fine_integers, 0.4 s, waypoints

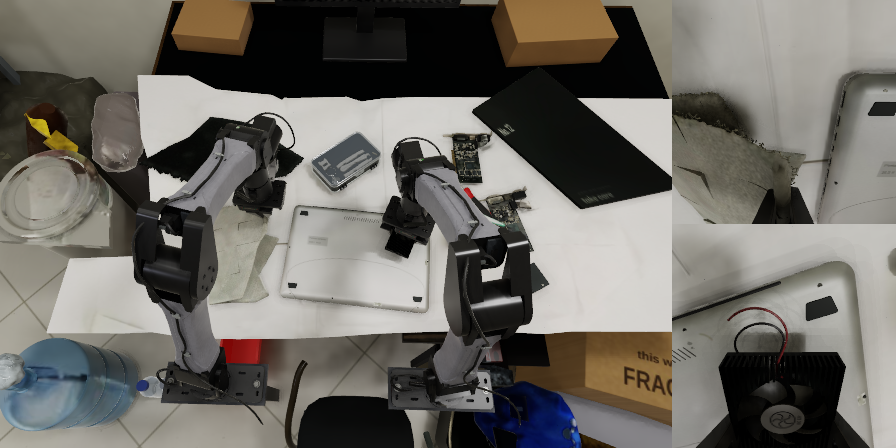R 317 -163 65, -2 0 -100, -38 -92 1, 55. L 356 148 77, -6 0 -100, -7 -100 0, 9. Camera -41 -26 899, 41 2 -91, 3 -100 -1
31696,-16297,6458,30765,-6089,-303,5550,35649,14836,7696,-31376,1146,957,944

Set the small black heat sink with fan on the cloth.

29590,-21990,8187,31001,-4949,-134,3993,34325,17435,15213,-31455,1174,307,0
